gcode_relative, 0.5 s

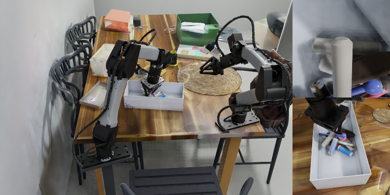R 183 -204 201, 44 76 -49, 86 -51 -1, 30. L 286 17 56, 23 10 -97, 42 -91 1, 31. Camera -790 398 873, 76 -26 -60, -33 -95 -1

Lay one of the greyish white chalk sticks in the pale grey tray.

T1 G91 G1 X1.0 Y-1.5 Z0.3 A-0.2 B0.0 C-0.4 S30.1
T2 G91 G1 X0.1 Y0.3 Z-3.8 A0.1 B0.3 C-0.3 S30.4
